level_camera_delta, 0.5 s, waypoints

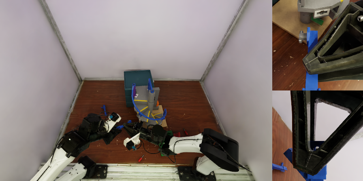R -60 672 303, -92 1 38, 12 -94 32, 10. L -98 663 282, 65 61 44, 62 -10 -78, 31. Camera 874, 0 77 64, 100 0 0

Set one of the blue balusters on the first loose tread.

R500500500500500500490 L503497504502500499501
